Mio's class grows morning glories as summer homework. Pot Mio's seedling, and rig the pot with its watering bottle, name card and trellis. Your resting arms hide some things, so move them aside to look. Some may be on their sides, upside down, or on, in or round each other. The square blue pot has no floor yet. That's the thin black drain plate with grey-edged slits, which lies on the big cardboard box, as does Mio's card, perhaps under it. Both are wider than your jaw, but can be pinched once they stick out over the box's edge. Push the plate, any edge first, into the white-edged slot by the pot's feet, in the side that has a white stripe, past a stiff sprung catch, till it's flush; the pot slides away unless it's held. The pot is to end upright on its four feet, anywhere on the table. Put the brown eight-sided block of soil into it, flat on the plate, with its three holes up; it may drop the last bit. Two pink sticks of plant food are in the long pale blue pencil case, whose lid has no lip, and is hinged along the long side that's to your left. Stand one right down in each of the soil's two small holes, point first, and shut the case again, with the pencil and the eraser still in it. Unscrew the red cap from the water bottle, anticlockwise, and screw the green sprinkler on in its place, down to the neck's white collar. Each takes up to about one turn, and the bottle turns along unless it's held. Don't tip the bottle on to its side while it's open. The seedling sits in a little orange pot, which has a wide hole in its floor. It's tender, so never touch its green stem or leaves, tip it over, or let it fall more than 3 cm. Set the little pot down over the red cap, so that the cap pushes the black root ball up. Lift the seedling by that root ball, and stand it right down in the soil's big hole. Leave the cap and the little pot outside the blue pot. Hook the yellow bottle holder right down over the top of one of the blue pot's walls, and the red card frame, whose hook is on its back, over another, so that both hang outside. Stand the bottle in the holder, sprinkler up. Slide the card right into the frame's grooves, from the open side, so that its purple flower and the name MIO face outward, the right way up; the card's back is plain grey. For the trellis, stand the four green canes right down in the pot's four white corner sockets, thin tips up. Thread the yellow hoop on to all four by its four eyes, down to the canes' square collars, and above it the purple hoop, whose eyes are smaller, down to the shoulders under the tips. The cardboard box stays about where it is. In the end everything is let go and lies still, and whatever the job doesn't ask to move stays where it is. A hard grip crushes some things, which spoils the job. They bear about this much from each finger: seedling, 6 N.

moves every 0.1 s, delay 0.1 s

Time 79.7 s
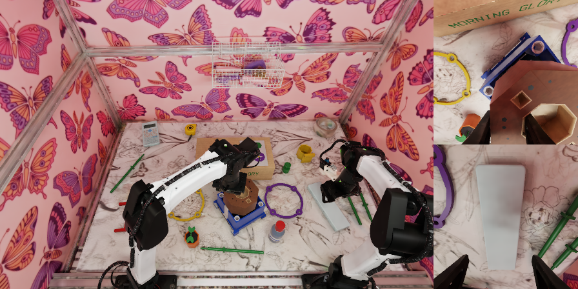C551 R606701351500600499596501529075 L504684348506599516598498479036

L503498502
L503498502
L502498502
L501499501
hold
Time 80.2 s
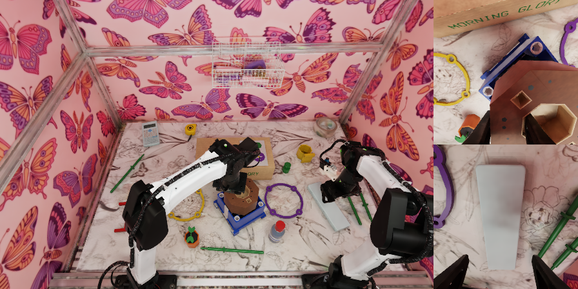C551 R606701351500600499596501529075 L504683349506598517598497479036

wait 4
L501499500
hold
L502500501
L503501501
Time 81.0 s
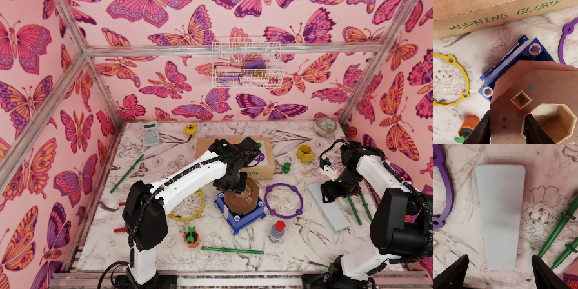C551 R606701351500600499596501529075 L505683349507598518598497479036

L503503502
L503506502
L503511501
L503514501
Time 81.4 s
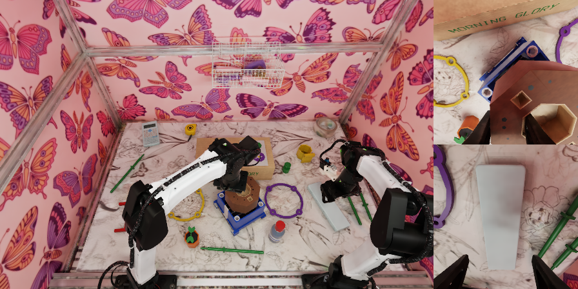C551 R606701351500600499596501529075 L505682349508598518598496479036

L502518501499500501490
L501522500
L500526499
L500526500499500501490
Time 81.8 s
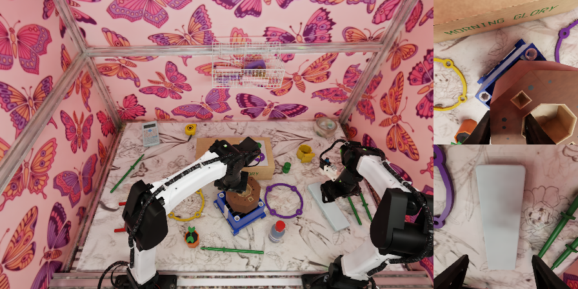C551 R606701351500600499596501529075 L506684350509598519598495479036

L500530500
L499534499498500503490
L497537498496500505490
L495539496495500507490
